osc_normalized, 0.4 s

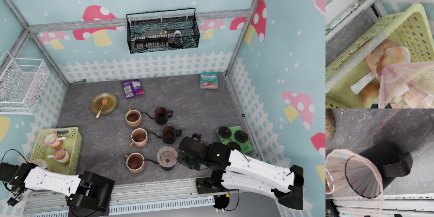R 98 -134 138, 24 43 -87, -34 -80 -49, 23. L 81 488 135, 27 38 -89, 52 72 46, 7. Camera -137 -48 933, 55 -3 -84, -8 -100 -2

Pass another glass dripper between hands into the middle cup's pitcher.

[-0.001, -0.002, 0.001, 0.000, 0.000, 0.000, 0.49, 0.001, -0.003, 0.000, -0.010, -0.001, 0.000, 1.00]
